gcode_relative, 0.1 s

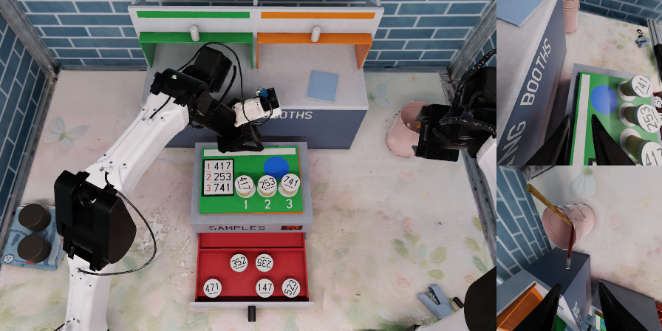R 422 -348 188, 52 10 -85, -86 10 -51, 53. L 414 -14 167, -2 -67 -74, -98 -13 14, 31. Camera 2 -4 867, 45 1 -89, 1 -100 -1

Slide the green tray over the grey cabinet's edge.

T1 G91 G1 X1.5 Y-3.0 Z-0.4 A0.2 B0.1 C-1.1 S53.6
T2 G91 G1 X0.0 Y0.0 Z0.0 A0.0 B0.0 C0.0 S29.8
